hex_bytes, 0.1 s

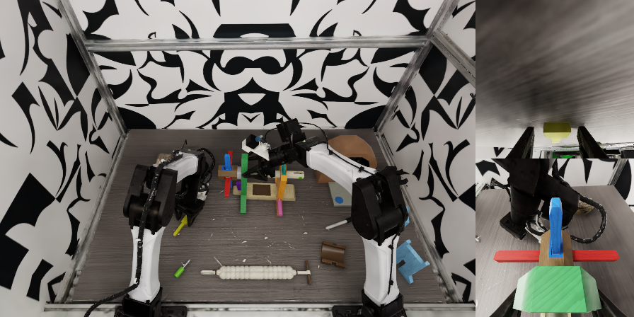R 26 710 543, -86 50 4, 5 0 100, 64. L -188 867 431, -21 90 -37, 87 0 -50, 43. Camera 882, 0 78 63, 100 0 0

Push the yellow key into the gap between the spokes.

800800800800800800722800800800800800800845
